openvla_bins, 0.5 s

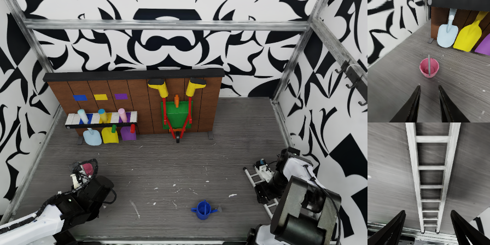R 327 282 847, -1 65 76, 95 -23 21, 86. L -363 216 828, -42 -27 86, 88 -36 32, 36. Camera 870, 2 -63 -78

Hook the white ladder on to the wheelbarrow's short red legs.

128 136 138 128 128 128 233 128 128 128 128 128 128 94
